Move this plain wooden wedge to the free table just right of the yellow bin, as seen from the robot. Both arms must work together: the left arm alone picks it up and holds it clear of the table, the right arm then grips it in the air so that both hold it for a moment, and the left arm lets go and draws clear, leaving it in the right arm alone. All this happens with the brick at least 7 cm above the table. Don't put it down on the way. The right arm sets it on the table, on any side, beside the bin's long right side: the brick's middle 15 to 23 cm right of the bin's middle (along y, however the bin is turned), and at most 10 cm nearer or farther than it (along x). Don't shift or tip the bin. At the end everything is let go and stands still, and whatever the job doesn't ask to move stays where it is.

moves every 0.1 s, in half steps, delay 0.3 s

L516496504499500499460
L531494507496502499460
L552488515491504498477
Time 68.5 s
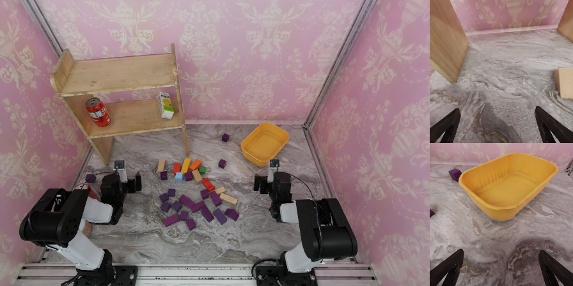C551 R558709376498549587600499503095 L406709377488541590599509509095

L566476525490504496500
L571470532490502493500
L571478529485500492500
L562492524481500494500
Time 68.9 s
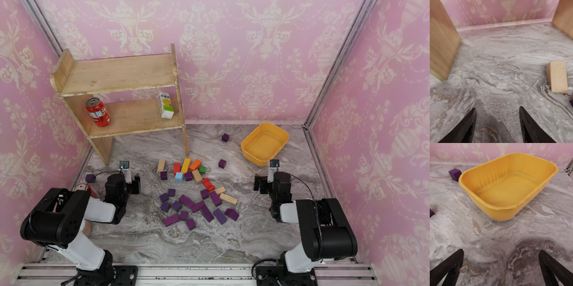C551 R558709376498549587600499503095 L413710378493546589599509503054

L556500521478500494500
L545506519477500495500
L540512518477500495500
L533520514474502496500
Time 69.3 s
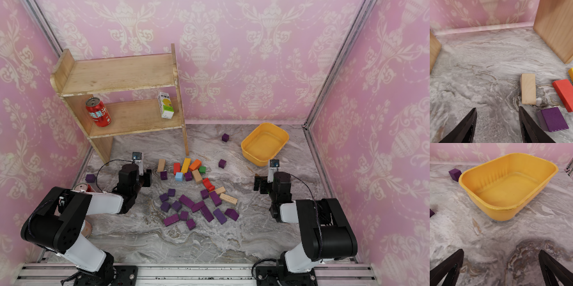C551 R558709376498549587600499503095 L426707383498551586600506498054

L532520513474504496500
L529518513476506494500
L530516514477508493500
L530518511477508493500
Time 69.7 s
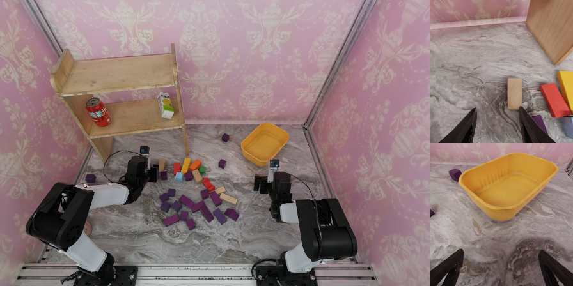C551 R558709376498549587600499503095 L431708386500559580600504496054

L527518511477508493500
L520512508483506495500
L516512506487506496500
L512512508490504496500
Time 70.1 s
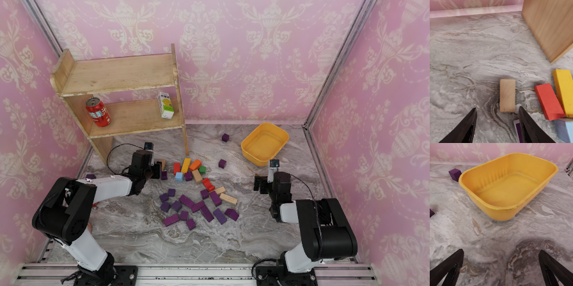C551 R558709376498549587600499503095 L435710389505567574600501493054

L512510511493502496500
L512506516496502496500
L512504519
L511502518
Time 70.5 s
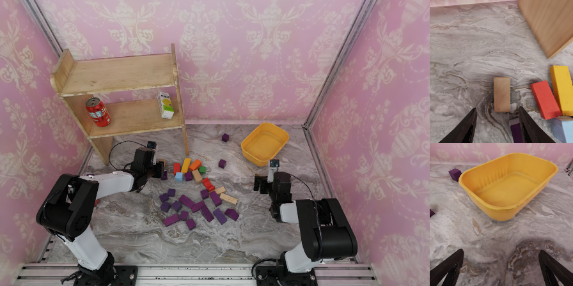C551 R558709376498549587600499503095 L436712389507571570600500490054

L509500514
L506494511
L505492513
L505492513
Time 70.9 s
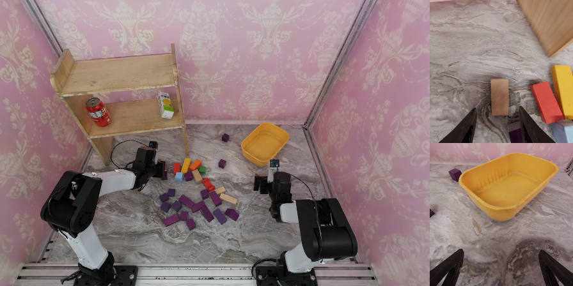C551 R558709376498549587600499503095 L437714390507572569599500490054

L506492511
L506492511
L506492511
L505492513
L506492511
L505494510
L505496507
L503496508
L503496508
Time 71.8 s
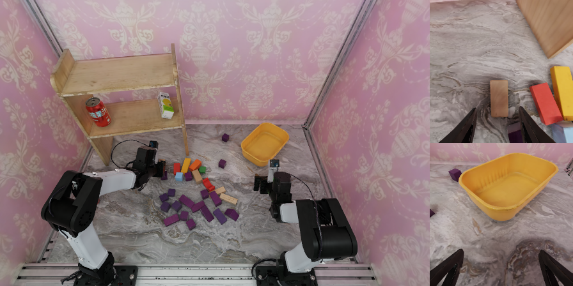C551 R558709376498549587600499503095 L437713391508572569599499490054

L503496508
L505496507
L505496507
L503496506
L502498504
L502498504
L502498504
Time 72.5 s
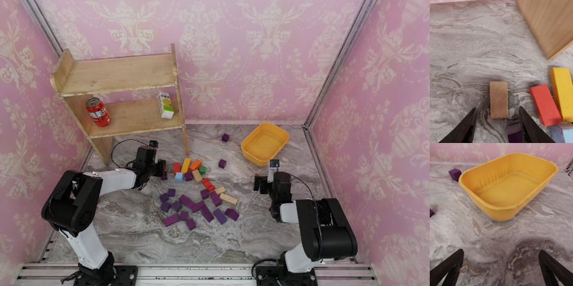C551 R558709376498549587600499503095 L438713391508572569599499490054

L502498504
L502498504
hold
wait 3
R494492497500500500495 L502510507
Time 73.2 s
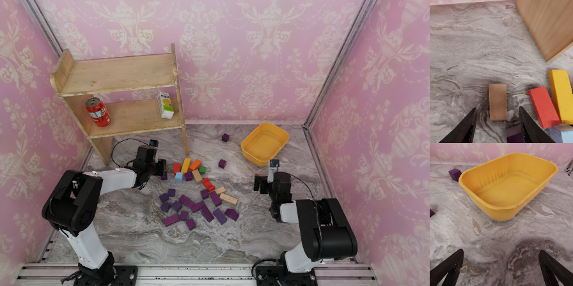C551 R558709376498549587600499503095 L438712392508571569599498490054

R490482496500500500495 L502516518496500502500
R477470490500500500490 L503526530
R468454485504500501490 L503528535496500502500
R461450481504498501490 L500528533496498502500
R461456475504498501490 L497526530
R460468469503498500490 L494520524497498503500
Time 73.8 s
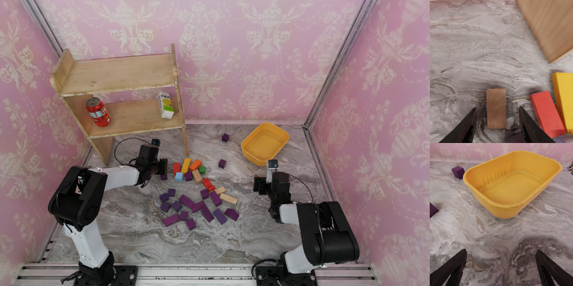C551 R555706374496550587600499505083 L439716395508573568599498490054

R460474466503496500490 L494518522
R461480462503494500490 L494512516
R463482464503494500490 L492510512
R460482464506492500493 L492506506499500501495
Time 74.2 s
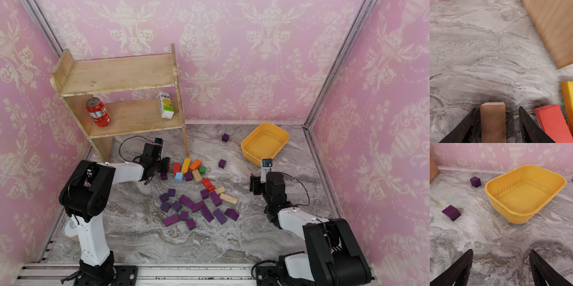C551 R547699370492546588599499510069 L440720400508575566599499490054

R459482462507492501500 L493502505499500501495
R459484462507490501500 L493500505499500501490
R459482465508492500500 L493502502499500501490
R459480468508492500500 L493504499499500501490
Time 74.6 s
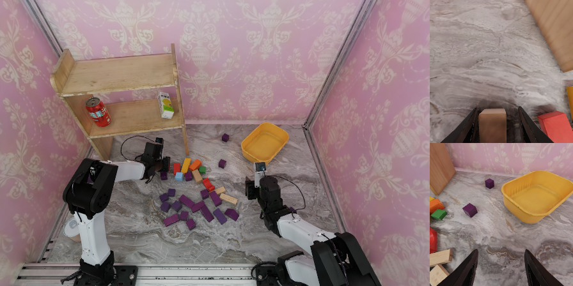C551 R539697364485544589598498518059 L440721401507575566600499490049

R457482467508492500500 L491506498499500501490
R460484466508492500500 L488490489501500501490
R460484466510492501500 L485476481504500501490
R462484468509492502500 L485452462506500500490
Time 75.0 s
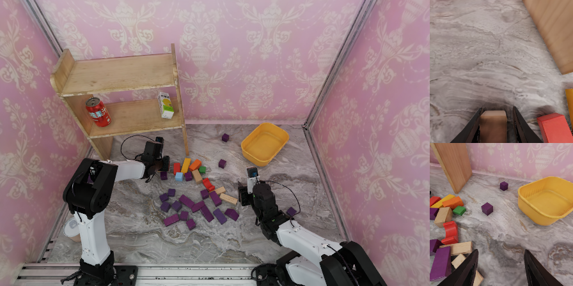C551 R530694359478541589596496526059 L440721401507575566600499490034

R460482469509492502500 L488430448508500500490
R458478472511492502500 L499412442510500498495
R456480471511492502500 L510408441510500498495
R455478472513494504500 L522424434500496497495
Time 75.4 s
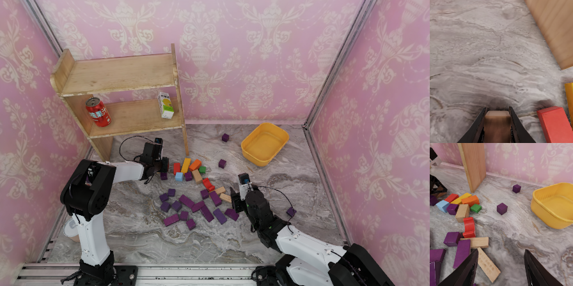C551 R522693353470538588594494534059 L439718397508575566600499490029

R455476475512494505500 L529444424491490498505
R455476478512494505500 L533458419477482495500
R455476481513494506500 L530462419466474496500
R457472485515492508500 L533460425466468493500
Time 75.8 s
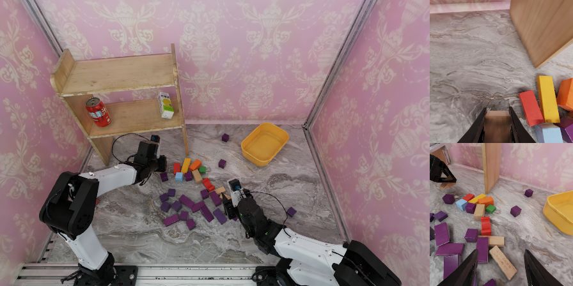C551 R513692347463536586590491542059 L443704390511572569599495489029

R458468489515492508500 L536458425468462490500
R463464493516492509500 L537472418468460490500
R463466493517490508500 L537478418466460490500
R463466496516488506500 L536482425468460490500
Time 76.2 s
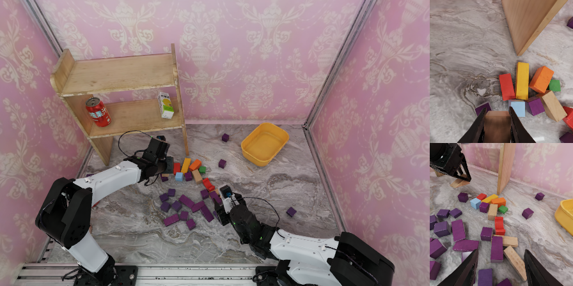C551 R506692342458534584587490548059 L453699381509581558599489500029

R464466497516488506500 L536492430467458492500
R466468496516486506500 L530508435463460493500
R463468496515482508500 L524514441463460493500
R463468496515480508500 L516512447464462492500
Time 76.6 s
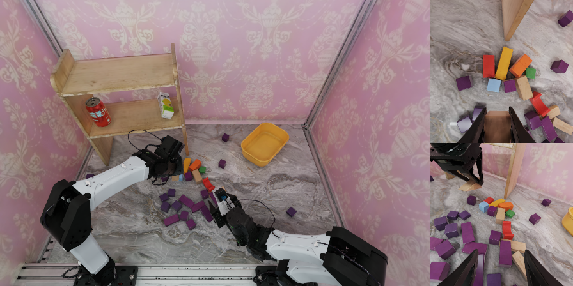C551 R501692341453531583584488552059 L464693371509588547597481517029

R464468495515480508500 L516510450463462490500
R467470497516480506500 L515508454464464489500
R469472499516480506500 L515508457464466489500
R473474500516482506500 L513510455464468489500
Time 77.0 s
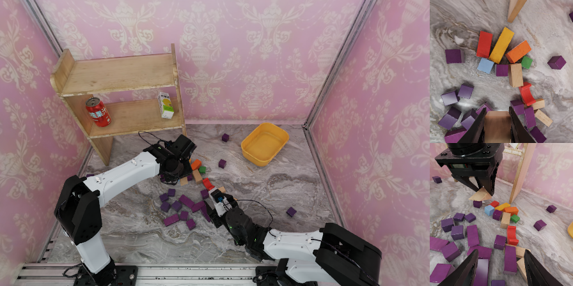C551 R497691340447527580580486558059 L469694365507594535591479537029

R475474501513482506500 L514508458464468489500
R480474501512486505500 L507508466471478493500
R483476501510490507500 L506508467473480494500
R483476504510490507500 L501508469474480496500
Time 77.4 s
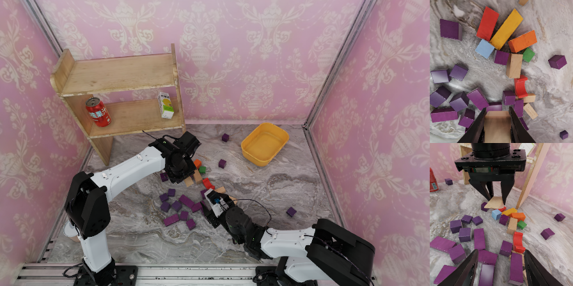C551 R493690340440524577575484564059 L473694362511597522581478554029

R483478506509492505500 L502506472477482495500
R485476508509494505500 L503506473480486498500
R482472508509494508500 L503506473484488499500
R482470511509496508500 L503506476486492501500
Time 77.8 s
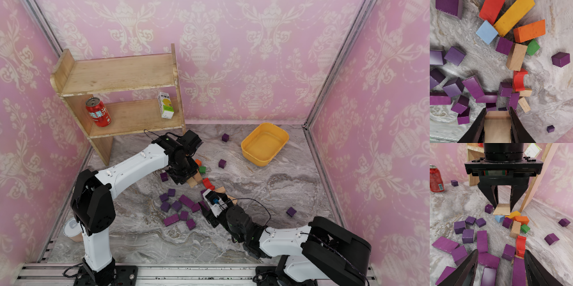C551 R492690340437523574573483567059 L476694360515598514575480564029

R483468509509496508500 L498506479489494503500
R486464509509498508500 L496506483490498505500
R488464508509498508500 L494506483493498505500
R488466508509498508500 L494504483493500505500
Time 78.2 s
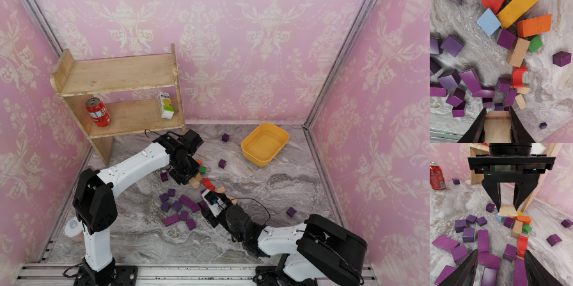C551 R491691340436524573571482568059 L478694359517598511570480568029

R490468508509498508500 L494504483493500505500
R490468508508498510500 L492504485495502506500
R490468508508498510500 L492504485495502506500
R489470506506498508500 L492504485495502506500
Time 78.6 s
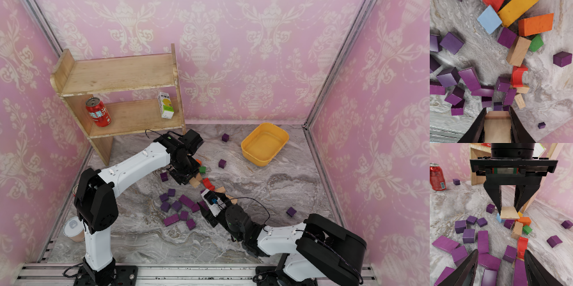C551 R491691340436523573571482568059 L478694359517598510570481569029

R489470506506498508500 L492504485495502506500
R489470506507498507500 L492504485495502506500
R490470508507500507500 L492506485496502504500
R490470508507500507500 L492506485496502504500
R490470508506500508500 L492504488496502504500
R490470508506498508500 L492504488496500504500
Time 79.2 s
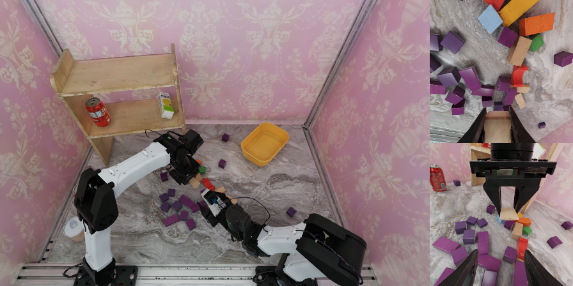C551 R491690340436523573571482568059 L478694358517598510570481569029

R490472508507498507500 L492506488496500504500
R490470508507500507500 L492504488
R490470508507500507500 L494504489
R490472508506500508500 L494504489
R490470508506500508500 L494504489
R489470506506498508500 L494504489
R489470506506498508500 L494504489
R490470508507500507500 L492504490
R490470508507500507500 L494504492
R490470508507500507500 L494504492
R490470508506500508500 L494504492
R485470513507500507500 L494504492
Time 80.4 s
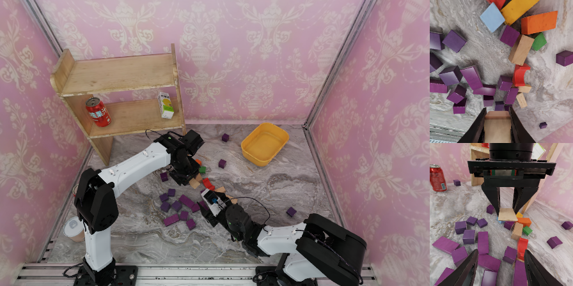C551 R491690341436523573571482568059 L478694358516598509570482569029

R481474521507498507500 L494504492
R477478528506498505500 L494504492
R475480534507500507500 L494504492
R472478531507498507500 L494504495
R472478528510498507500 L496504496
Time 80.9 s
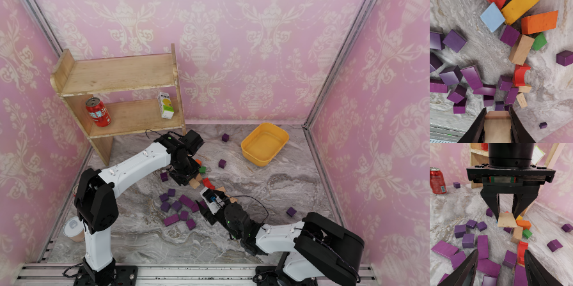C551 R489689343436522574571482568059 L478694358516598509570483569029

R474476525510498507500 L496504496
R477476522510498507500 L494504497
R482476516509498508500 L494504497
R484478515509498508500 L494504497
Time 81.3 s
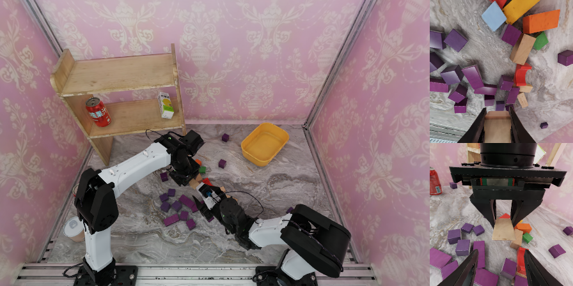C551 R485690347436521574572481567059 L478695357516598508570483569029

R484480515509498508500 L494504497
R484480515507498507500 L494504497
R485478516507498507500 L494504497
R484478518507498507500 L496502499
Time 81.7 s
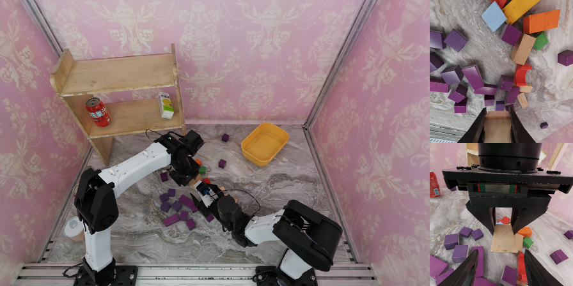C551 R483690349436519574572481567059 L478695357516598508570483569029

R487480515507498507500
R489484509507498504495
R492482506506498505495
R493482505506498505490
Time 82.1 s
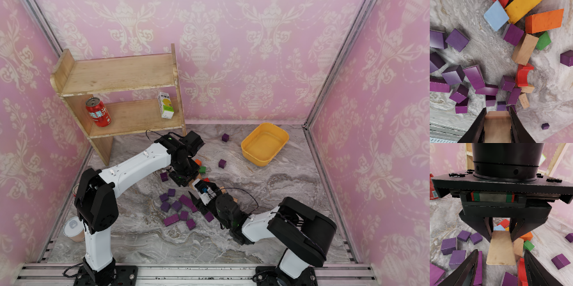C551 R482689351435518574572481567059 L477695357515599507570484569029

R493484505504498504490
R493484505504498504490
R493484505504498504490
R495484506504498504490
